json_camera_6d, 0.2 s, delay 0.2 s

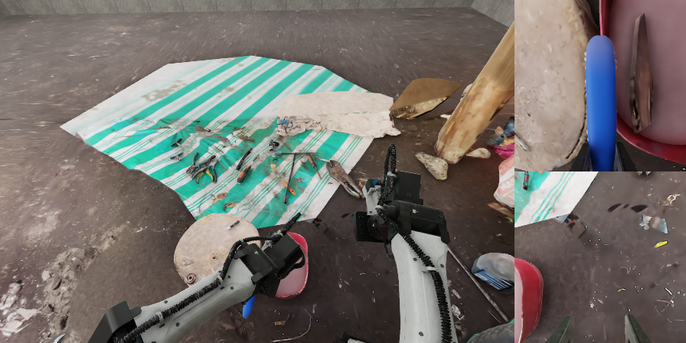R 282 149 639, 5 27 96, 100 3 -6, 40. L 0 291 675, -6 40 92, 93 36 -10, 20. Camera 813, -3 -68 -73
{"right": {"position": [0.282, 0.149, 0.639], "rotation": [0.047, -0.963, 0.265, 0.998, 0.031, -0.063], "gripper": 0.040}, "left": {"position": [0.000, 0.291, 0.675], "rotation": [0.367, -0.844, 0.390, 0.928, 0.359, -0.097], "gripper": 0.020}}

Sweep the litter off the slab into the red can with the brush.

{"right": {"position": [0.282, 0.149, 0.639], "rotation": [0.047, -0.963, 0.264, 0.998, 0.031, -0.063], "gripper": 0.040}, "left": {"position": [-0.044, 0.266, 0.615], "rotation": [0.164, -0.906, 0.391, 0.986, 0.168, -0.024], "gripper": 0.000}}
